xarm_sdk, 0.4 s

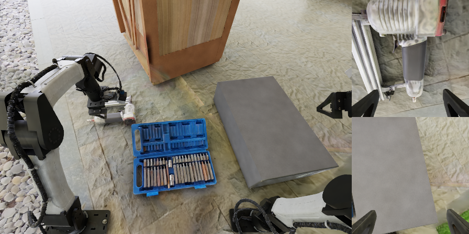R 269 -483 321, 48 -4 -88, -2 -100 3, 94. L 421 293 96, 3 -4 -100, -99 -13 -3, 86. Camera -6 7 684, 55 -4 -84, -1 -100 4
right.set_servo_cartesian([268.6, -482.6, 320.8, 178.1, -28.7, -0.4])
right.set_gripper_position(850)
left.set_servo_cartesian([420.7, 293.1, 95.5, -178.3, -2.5, -82.8])
left.set_gripper_position(781)

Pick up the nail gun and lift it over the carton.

left.set_servo_cartesian([420.2, 287.2, 51.0, -178.0, -2.6, -82.9])
left.set_gripper_position(778)
